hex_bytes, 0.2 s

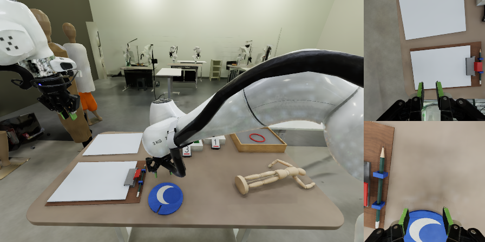R -75 514 470, -3 100 0, 95 3 30, 60. L -429 251 507, 0 98 18, 100 0 0, 22. Camera 555, 1 46 89, 100 -1 0

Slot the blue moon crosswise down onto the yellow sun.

7B67758D37BC7E076344D800800800800800800BA8
